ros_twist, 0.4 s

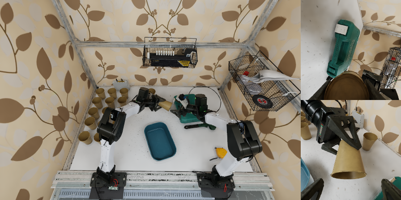R 420 -96 154, 48 80 -37, 87 -49 6, 93. L 460 -16 134, 32 -85 -42, 33 -31 89, 56. Camera -118 63 883, 63 1 -78, 1 -100 0

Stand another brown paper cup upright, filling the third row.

right_twist: {linear: {x: -0.079, y: -0.020, z: 0.094}, angular: {x: 0.75, y: 0.15, z: -0.84}}
right_gripper: {position: 0.094}
left_twist: {linear: {x: -0.023, y: 0.014, z: 0.013}, angular: {x: -0.09, y: 0.18, z: -0.03}}
left_gripper: {position: 0.046}
